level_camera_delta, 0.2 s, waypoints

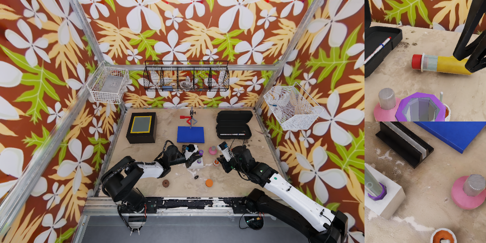R 205 741 335, -44 69 58, 80 1 60, 20. L 93 744 357, 95 17 26, 26 1 -96, 18. Camera 896, -1 78 63, 100 1 0

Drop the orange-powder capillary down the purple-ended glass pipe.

R527537493489508492501 L500500500500500500491
